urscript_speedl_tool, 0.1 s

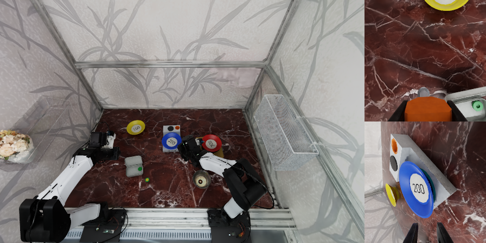R -19 815 455, -42 67 61, 37 74 -55, 25. L -384 784 405, 0 88 48, 100 0 -1, 45. Camera 905, -1 78 63, 100 1 0

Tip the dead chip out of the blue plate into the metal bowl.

speedl(in_tool([0.000, 0.000, 0.000, 0.00, 0.00, 0.00]), a=5) # right
rq_move(188) # right
speedl(in_tool([0.000, 0.000, 0.000, 0.00, 0.00, 0.00]), a=5) # left
rq_move(255) # left
